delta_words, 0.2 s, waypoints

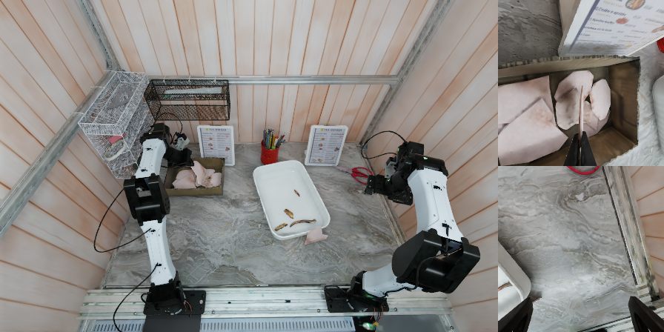R 463 680 409, 9 97 24, 94 0 -35, 94. L -262 760 622, 43 86 28, 90 -41 -11, 3. Camera 879, -1 78 63, 100 1 0

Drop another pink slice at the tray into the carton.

R right 0 tipaway 0 open 1 L left 1 up 12 away 5 tipaway 2 tipright 1 close 3
